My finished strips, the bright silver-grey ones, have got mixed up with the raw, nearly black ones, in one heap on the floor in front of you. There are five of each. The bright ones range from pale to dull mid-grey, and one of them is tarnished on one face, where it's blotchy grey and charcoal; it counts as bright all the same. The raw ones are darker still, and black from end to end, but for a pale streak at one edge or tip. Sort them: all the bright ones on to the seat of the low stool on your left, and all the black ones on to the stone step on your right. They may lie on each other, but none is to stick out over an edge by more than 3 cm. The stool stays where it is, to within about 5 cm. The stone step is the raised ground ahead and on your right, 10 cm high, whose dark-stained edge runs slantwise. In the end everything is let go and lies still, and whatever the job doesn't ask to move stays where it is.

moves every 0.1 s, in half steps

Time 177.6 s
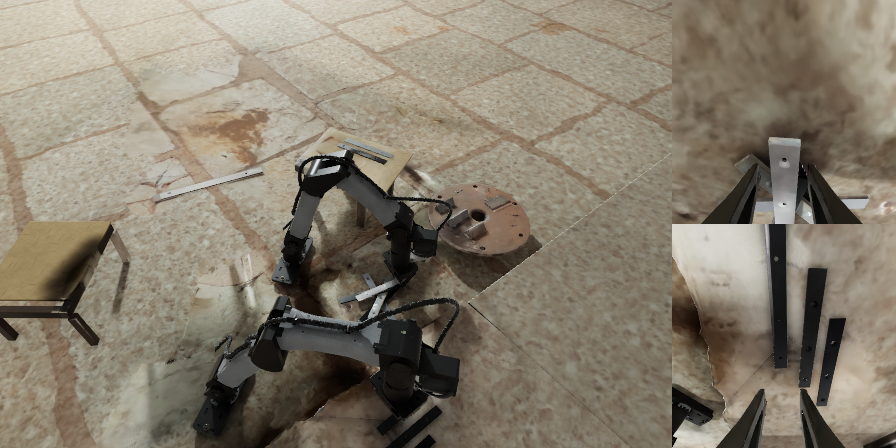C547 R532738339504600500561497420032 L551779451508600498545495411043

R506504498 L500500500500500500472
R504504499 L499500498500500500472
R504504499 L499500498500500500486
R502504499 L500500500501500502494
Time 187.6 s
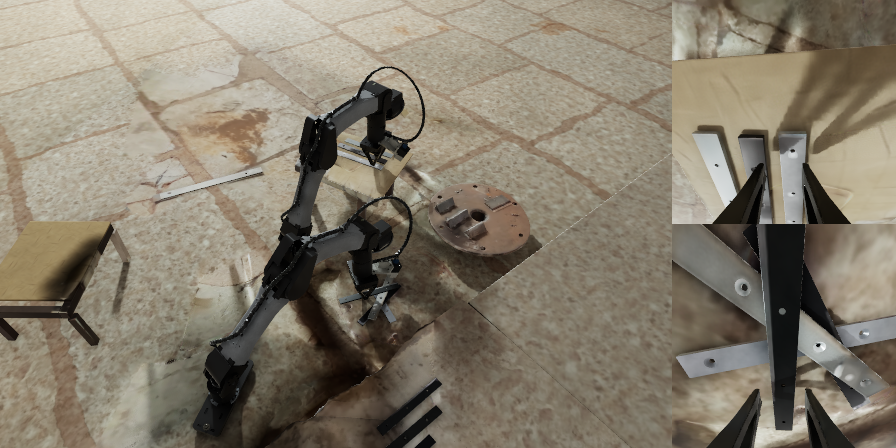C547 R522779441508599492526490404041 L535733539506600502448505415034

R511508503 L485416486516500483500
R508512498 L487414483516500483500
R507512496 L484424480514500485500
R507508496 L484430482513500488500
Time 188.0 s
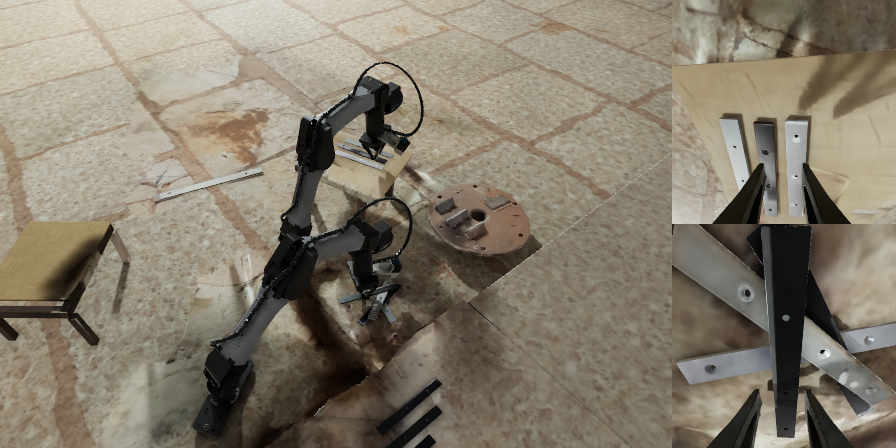C547 R523780441509599493527490404041 L536728540511599507448512415034

R507506496 L484434482511500488500
R507508494 L485436484511500488500
R505510494 L482434482511500488500
R505508494 L482434480511500488500
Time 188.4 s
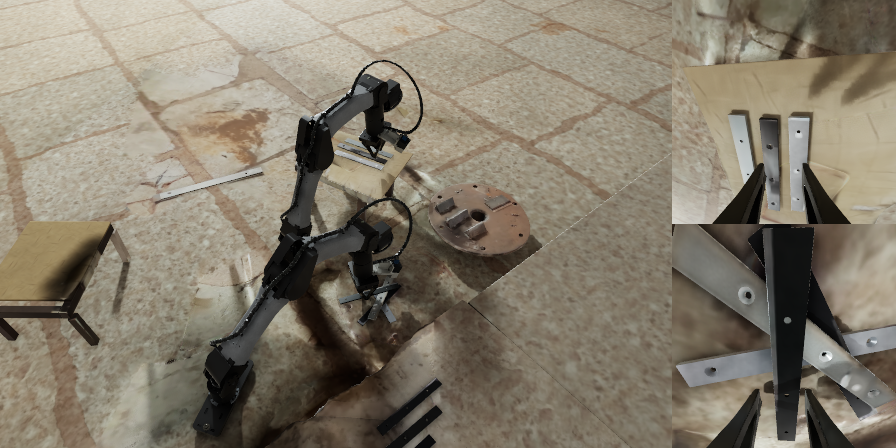C547 R523781442509599493527491404041 L536726540513599509448515416034

R507508494 L484438480510500491500
R507506494 L482444480508500491500
R505506494 L481450479507500494500
R505506494 L479456477505500494500
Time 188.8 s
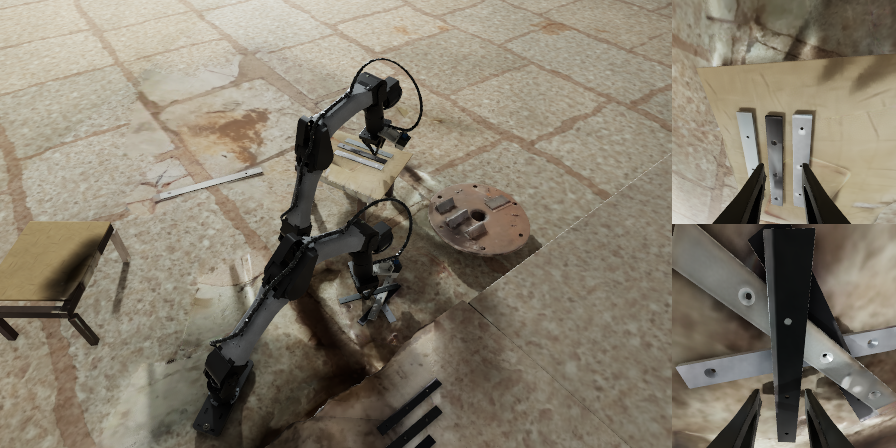C547 R523781442509599493527491404041 L536724540515598511449517416034

R505506494 L479456477505500494500
R505504494 L479456477505500494500
R503504495 L482460480505500494500
R501504498 L487472485
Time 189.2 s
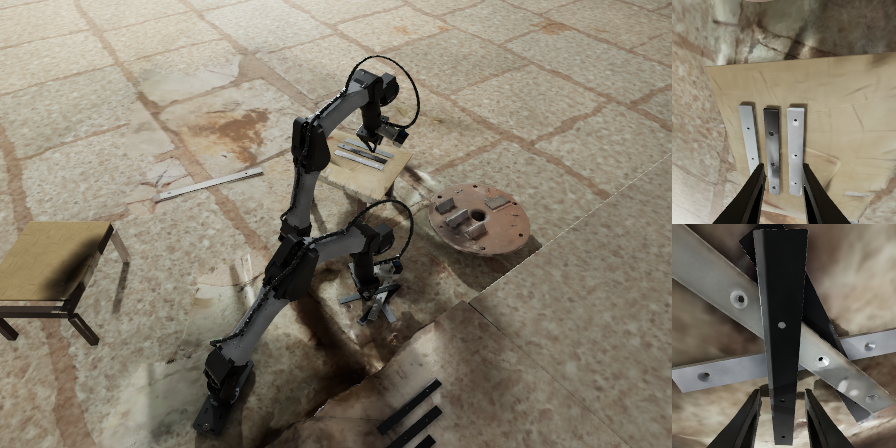C547 R524782441509599493527490404041 L534719538518598513449520416034

L494490493
hold
L503508503
L503508503
L503506503
L503506503
L503506503
L503506503
L503506503
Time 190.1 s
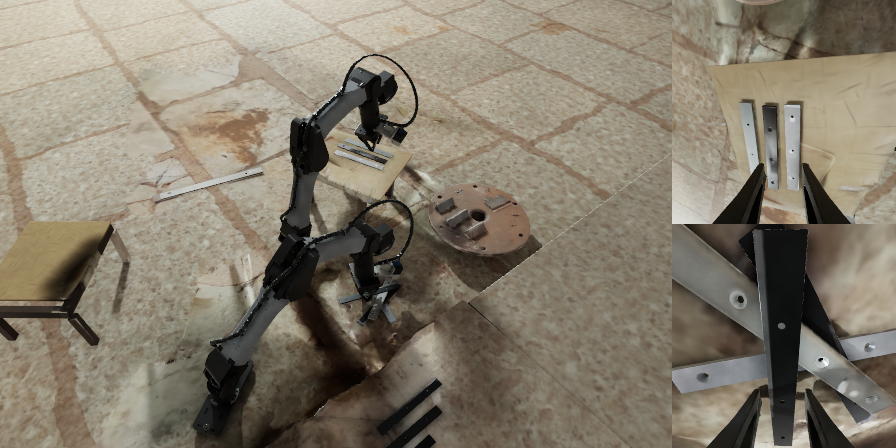C547 R524782441509599493527490404041 L533717537518597513449521416034

L503506503
L502502501
hold
hold
hold
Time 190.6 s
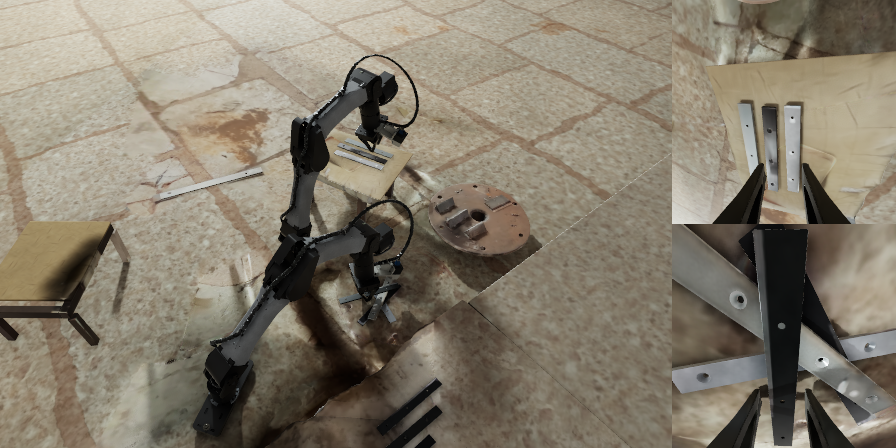C547 R524782441509599493527490404041 L534718537517598513449520416034

R500500500500500500472
R500500500500500500472
R500500500500500500485
R500498500500500500493
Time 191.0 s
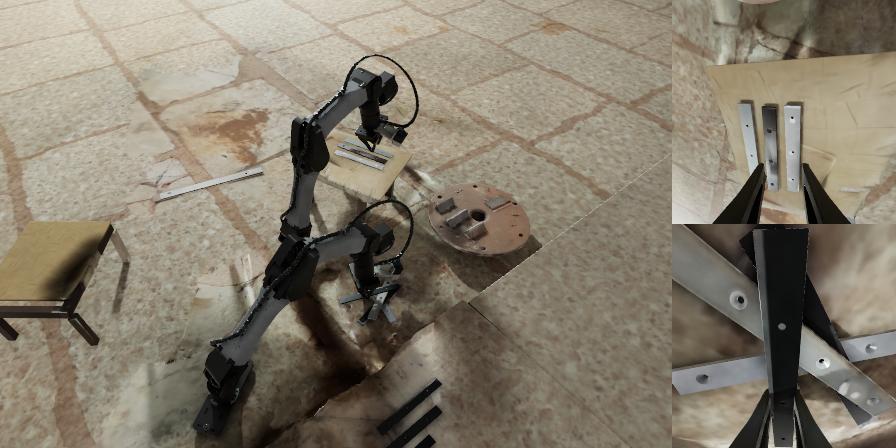C547 R524782441509599493527490404021 L534718537517598513449520416034

R498498501500500500493
R498498501500500500492
R500492500
R500484500500500500479
R498466501502500501490
R498446501503500503490
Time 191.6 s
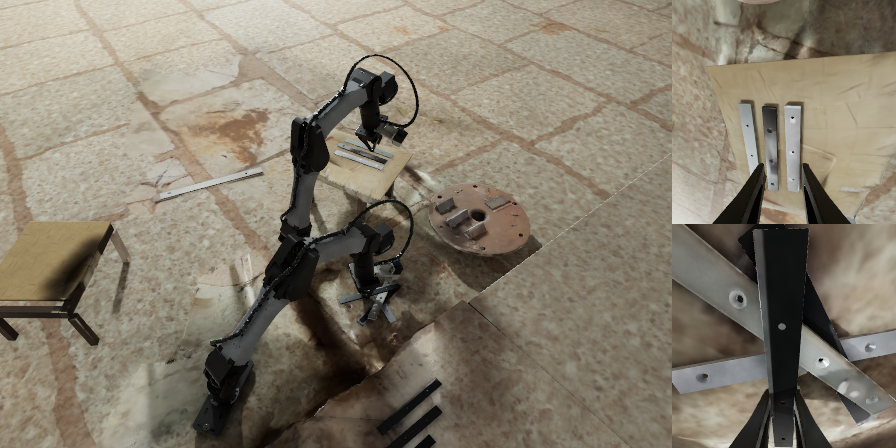C547 R524781441509599492527490404021 L534718537517598513449520416034

R501418496508500506490
R503398491513500509490
R505392474514500512490
R502390460514500512490
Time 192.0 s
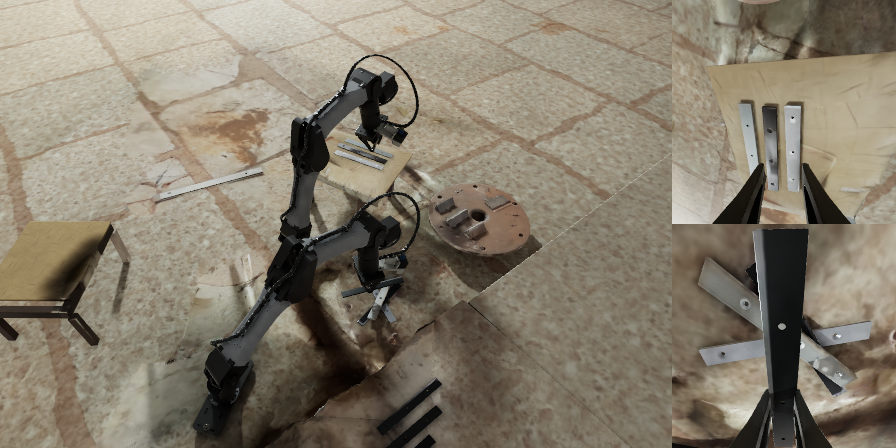C547 R526771439506600496526494404021 L534718537517598513449520416034

R500396450512500513490
R497402447512498511490
R492416467512496507490
R487432485511496503490
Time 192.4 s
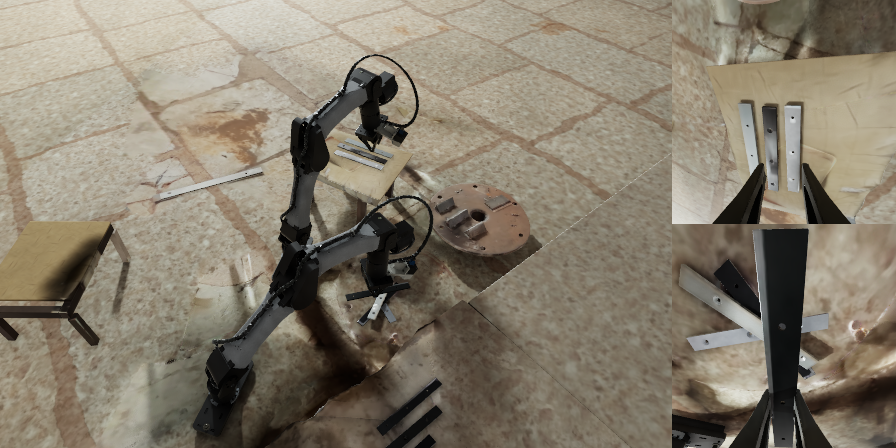C547 R528764430499600497525497403021 L534718537517598513449520416034

R486440502510496499490
R490440509511496497490
R493440511513496494490
R495444512512496492490
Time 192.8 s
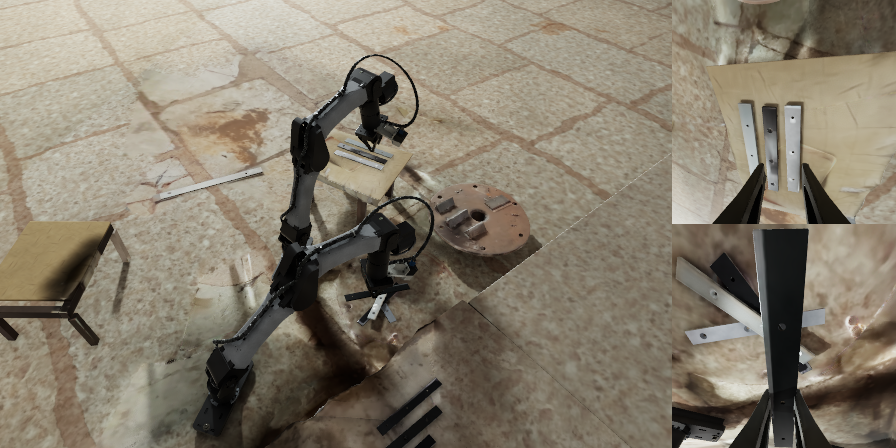C547 R528762429498600498526499403021 L534718537517598513449520416034

R495450510510498493490
R495466506507500496490
R497486505
R499502504
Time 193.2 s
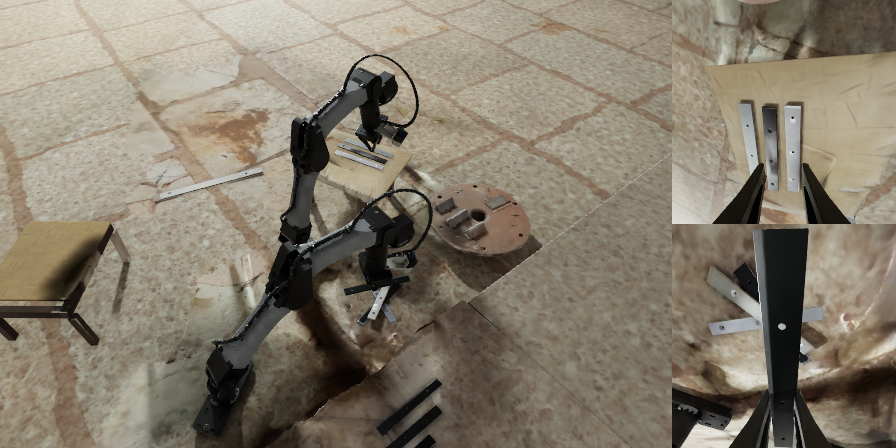C547 R527756430501600502526502403021 L534718537517598513449520416034

R501508502
R501512502
R500512500
R502512499
R502512499
R502512499
R502512499
R502510499
R502510499
R504496480498496501490 L501504475501508502512
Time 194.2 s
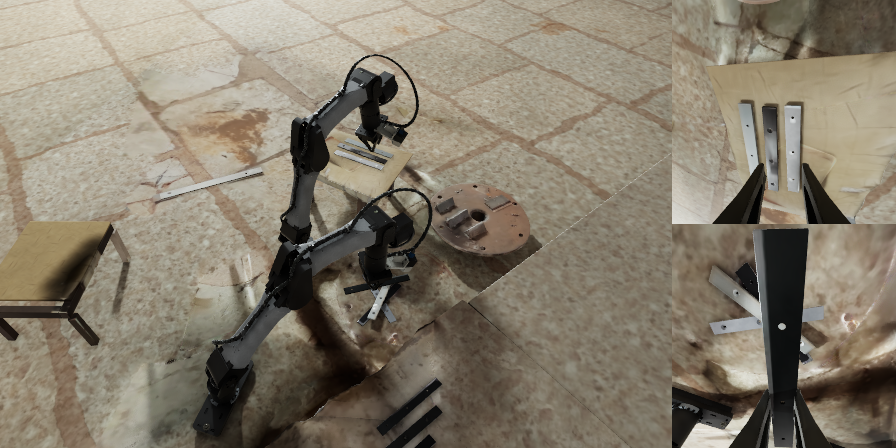C547 R527756430501600502526502404021 L534718537517598513449520416036

R511478459498494501490 L501508448502516501512
R514468435499490498490 L498514423501526504506
R517462418499486498490 L496508411505532503500
R517456405501486498490 L495502414506534500500
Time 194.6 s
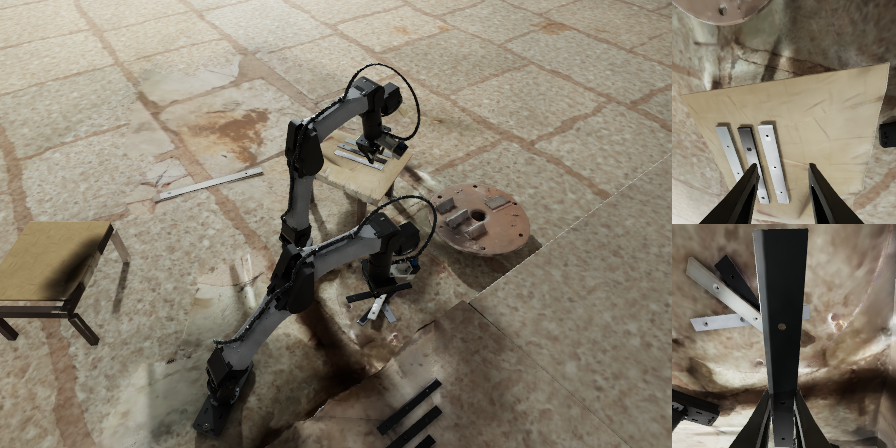C547 R529757422498600501530501405021 L534721525516598509438517423045

R519444409502482493490 L494508418504534501500
R513440412504480493490 L495516422503534503500
R512444415503478491490 L495520422503534503500
R509452412502478493490 L495522420503536503500
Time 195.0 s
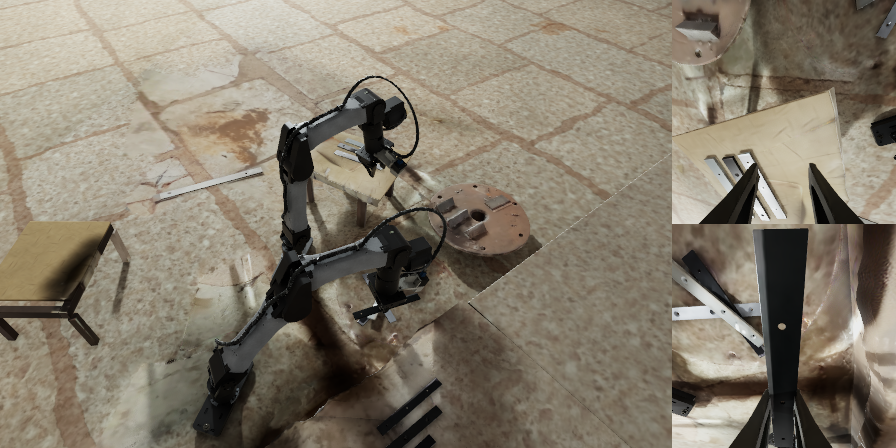C547 R532753409498600501536502407021 L534724512516599506425516436045

R513458411502480493490 L492520419503536503500
R515460412502480493490 L492520419502536501500
R515462412500478494490 L493522421502534501500
R513464412500478494490 L493524421501534502500
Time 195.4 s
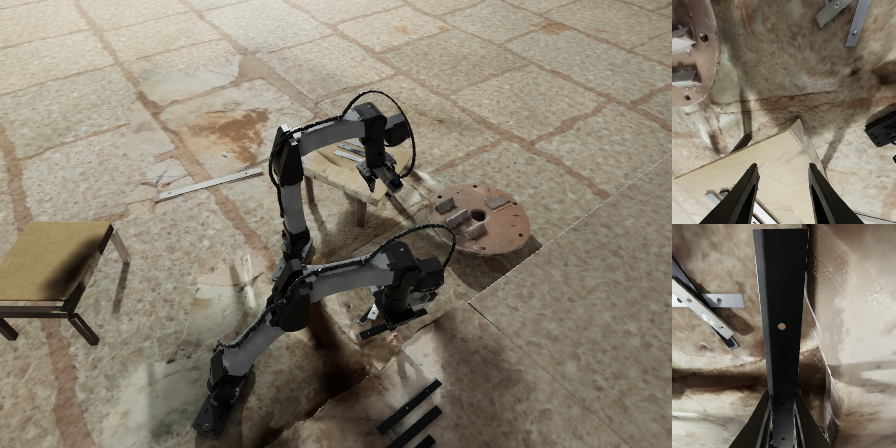C547 R536751395498600501542502409021 L534728498515599502413514452045

R509464412500478494490 L493524423501534502500
R508466410500478494490 L493526423501534502500
R508466410498478494490 L493528421500534500500
R507470410498478494490 L493528421500534500500
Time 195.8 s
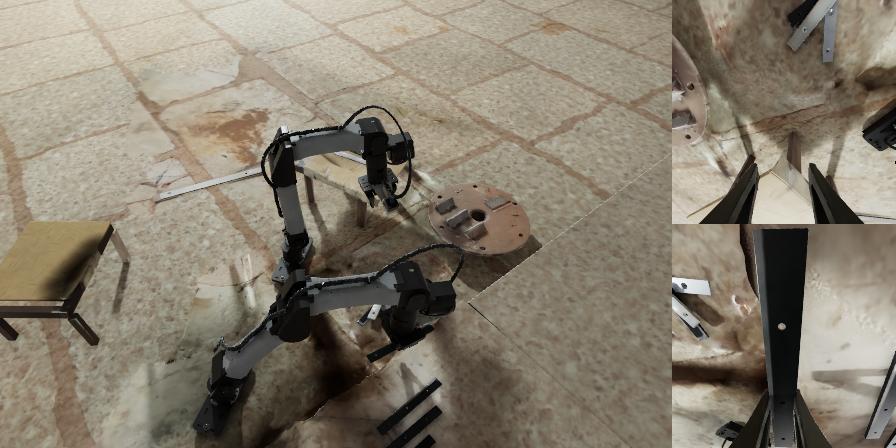C547 R539751381498600501549502413021 L534732485513599499405512470045

R507474412498478494490 L493528421500534500500
R510482414498478494490 L493530423498532499500
R512490415498478494490 L493532423498532499500
R514506423499480496490 L493532423498532499500
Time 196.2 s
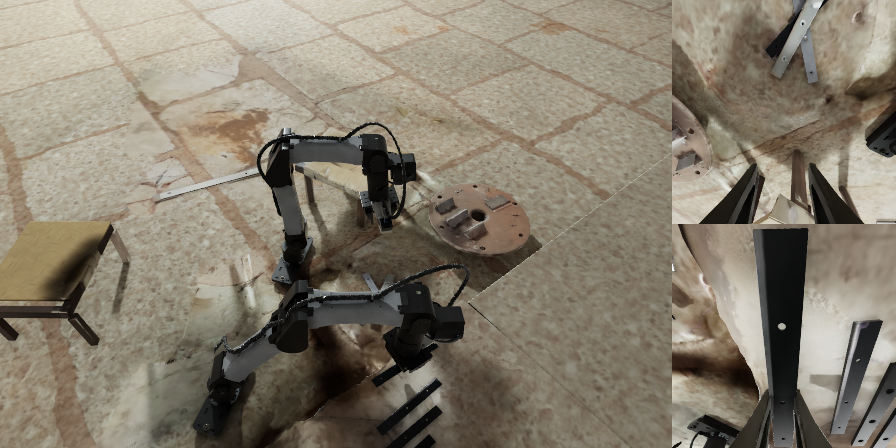C547 R540751368498600501556502417021 L534737472511599496401510489045

R516524428499482498490 L495532422497534497500
R512538450498486499490 L495534422495532497500
R509550466498490501490 L496536424495532497500
R503538482499492502490 L496540424495534497500
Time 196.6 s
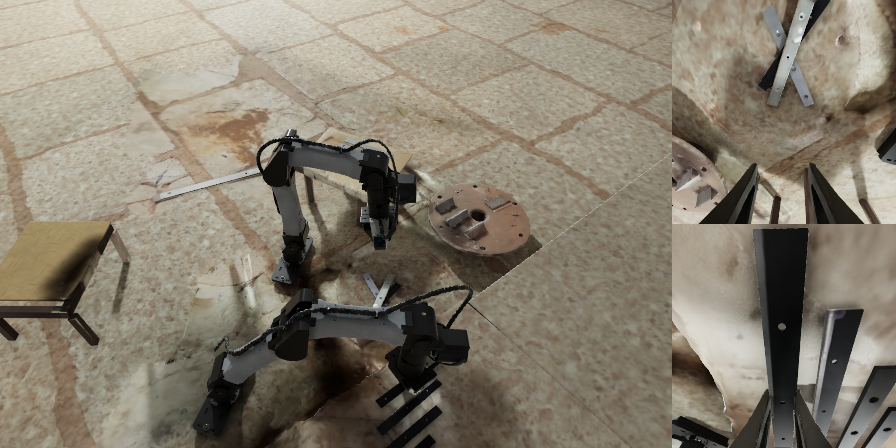C547 R542756360498600501559502420021 L534742459511599493401511507045

R505518488 L496544424495534497500
R505508494 L497552426496534499500
R505508494 L500554429496534499500
R503508495 L500542452498524501500
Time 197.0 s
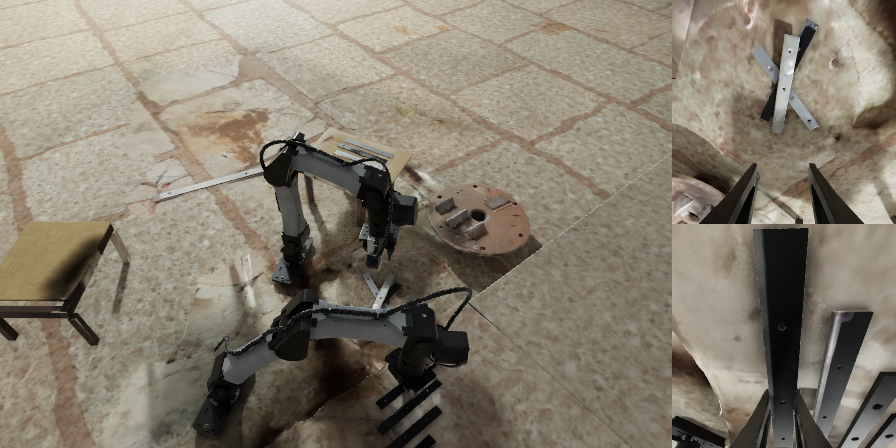C547 R542757360498600501561502421021 L533749447510599489404512525045

R503508495 L500540458498520499500
R503508495 L497538463498518499500
R503508495 L493544462498518501500
R503508497 L494536473499514502500
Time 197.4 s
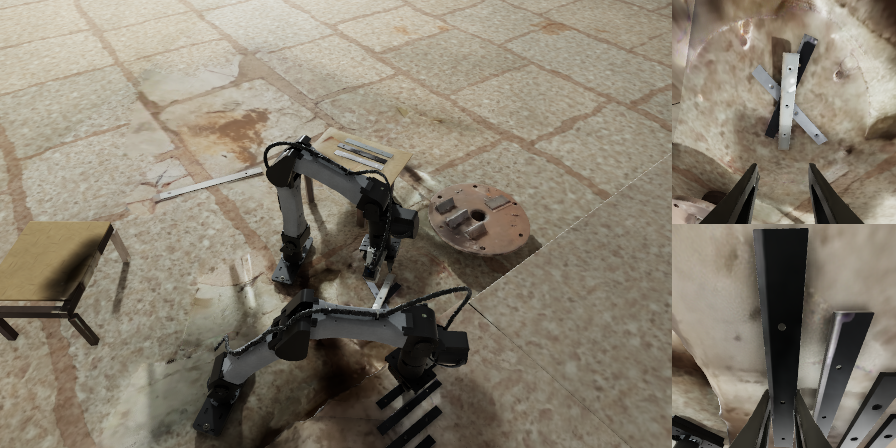C547 R542757360498600501561502421021 L534753441510599488407513533045

R503506497 L494534481498510501500
R503506497 L494532487498506501500
R503506497 L490534488501506502500
R503506497 L491530490
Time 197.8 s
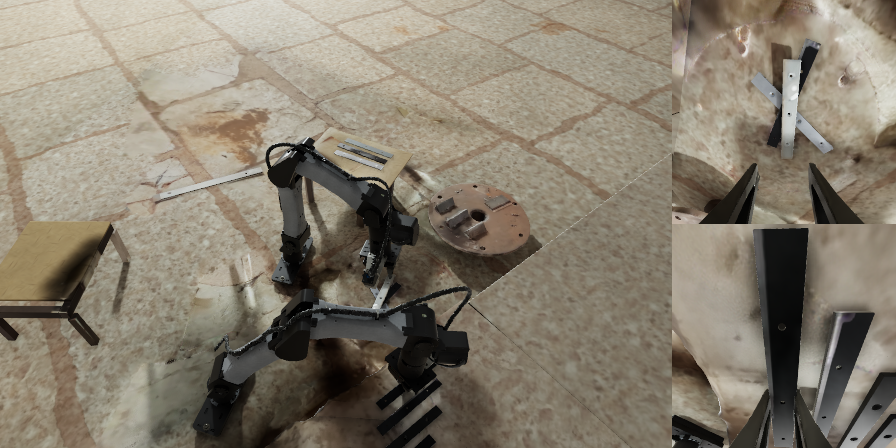C547 R542757360498600501562502421021 L534757439510599487408514536045

R503508497 L491530490
R503506497 L490530495
R503506497 L490530495
R503506497 L490526495
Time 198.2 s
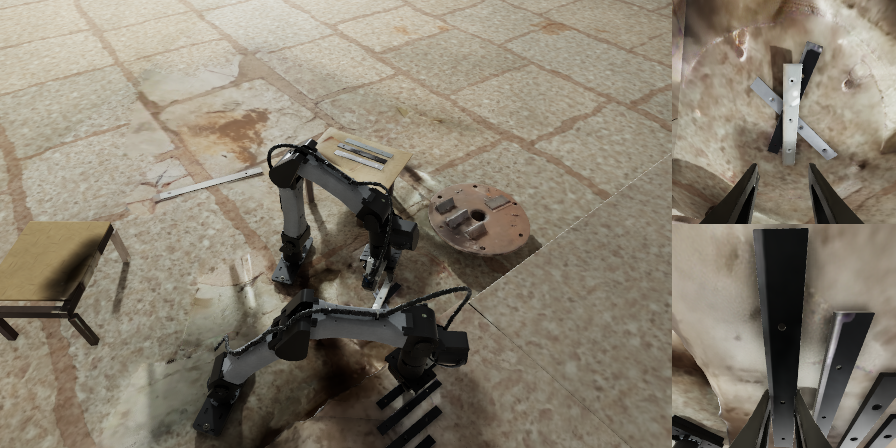C547 R542757360498600501562502421021 L534759438510599486408515537045

R503506497 L491522497
R503506497 L490518501
R503506497 L489516503
R503506497 L487514504
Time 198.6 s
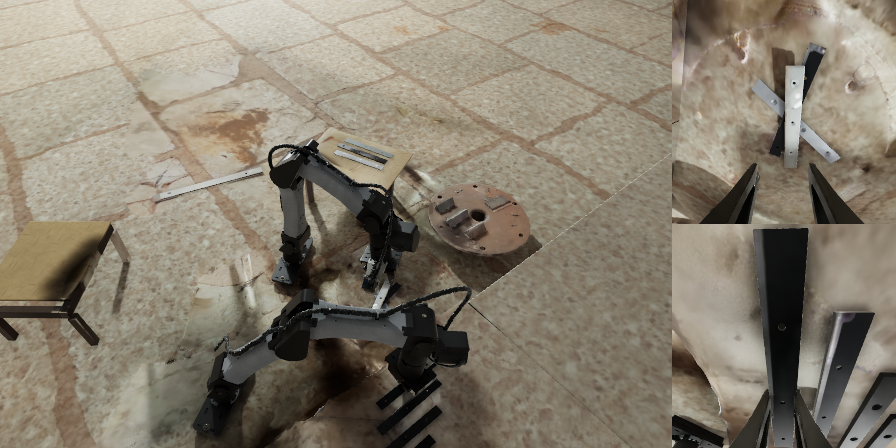C547 R542757360498600501562502421021 L535760437511598486409516538045

R503506497 L487514504
R503506497 L485514505
R503506497 L487512504
R503506497 L492506502
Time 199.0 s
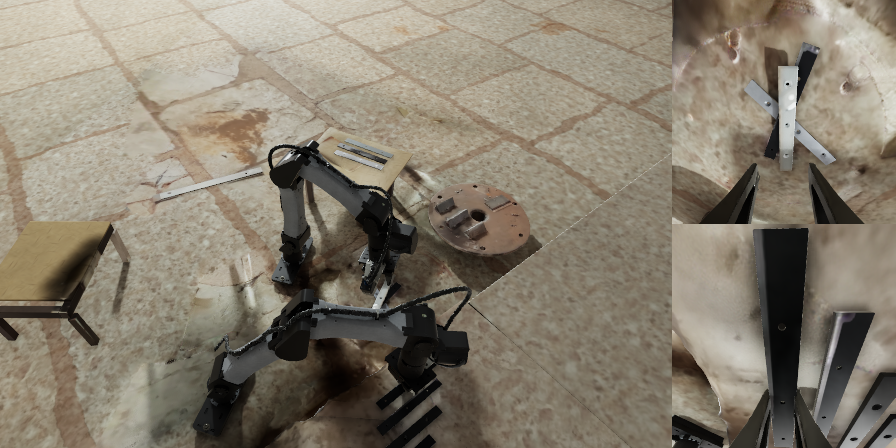C547 R542757360498600501562502421021 L533762438509599487408513537045

R503506497
R503506497
R503506497
R503506497
R503506497
R503506497500502500514 L499520498
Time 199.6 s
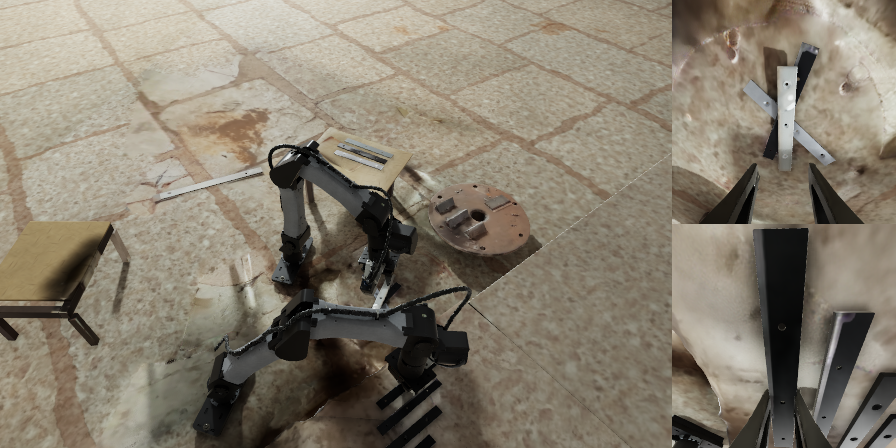C547 R541757360498600501562502421021 L533762438509599487408513537045

R503506497500502500512 L501540498
R503494497499500498511 L503558495
R500500500500500500500 L500500500
L500500500500500500500
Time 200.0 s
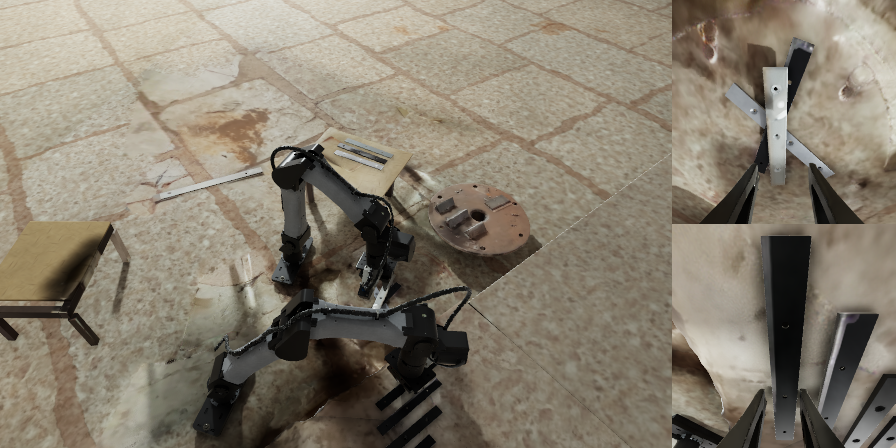C547 R541757360497600502562503421032 L531768438506599488408510537045

L502488499
L504488499
L504488499
L504476501
L502464501
L510462497
